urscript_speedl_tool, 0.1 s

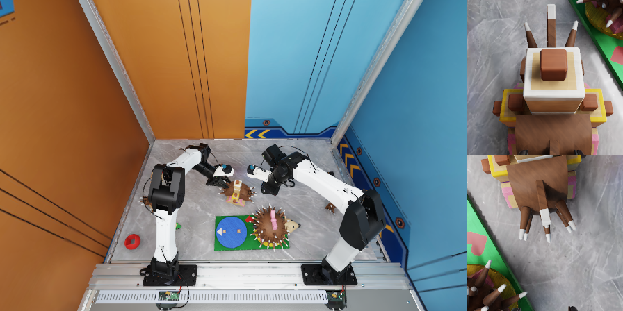R 133 731 427, -26 95 15, 43 -2 90, 30. L -35 789 490, 74 63 -21, -29 3 -96, 31. Camera 884, 0 76 65, 100 1 0

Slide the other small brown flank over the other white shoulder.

speedl(in_tool([0.000, 0.000, 0.000, 0.00, 0.00, 0.00]), a=5) # right
rq_move(175) # right
speedl(in_tool([0.101, -0.022, -0.109, 0.05, -0.05, 0.05]), a=5) # left
rq_move(129) # left
